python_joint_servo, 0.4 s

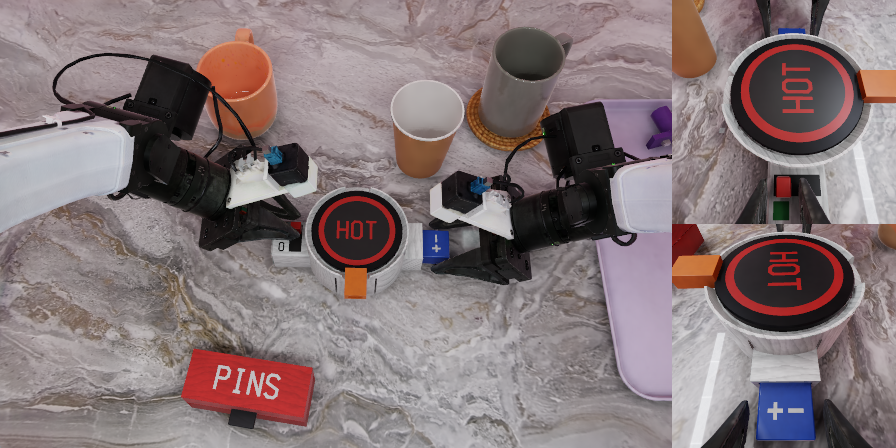R joints 13 113 53 -12 -53 -68, 317 -102 23, 2 81 -58, 100 -3 0, 53. L joints -17 113 66 -27 45 67, 332 75 52, -2 -73 -68, -100 3 0, 22. Camera -5 1 723, 45 2 -89, 1 -100 -2
right.servo_j([0.225, 1.971, 0.925, -0.204, -0.922, -1.181])
right.gripper.move(0.053)
left.servo_j([-0.304, 1.965, 1.156, -0.479, 0.787, 1.170])
left.gripper.move(0.022)

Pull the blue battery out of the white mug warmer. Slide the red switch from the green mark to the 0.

right.servo_j([0.225, 1.971, 0.925, -0.204, -0.921, -1.181])
right.gripper.move(0.013)
left.servo_j([-0.304, 1.965, 1.156, -0.480, 0.784, 1.170])
left.gripper.move(0.000)
